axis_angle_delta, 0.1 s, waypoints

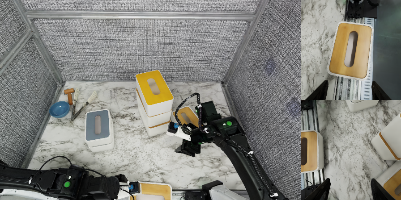R 176 -164 221, 14 57 -81, 98 -20 3, 67. L -2 36 155, 6 -60 -79, -100 -7 -2, 68. Camera -137 -43 881, 63 -1 -77, 0 -100 1

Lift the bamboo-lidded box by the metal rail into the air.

right position: -0.3 0.6 -0.2; rotation: 0.57 0.70 0.44 3.3; gripper: 6.6
left position: -2.1 -1.1 -1.5; rotation: 0.02 0.15 -0.99 6.8; gripper: 6.9
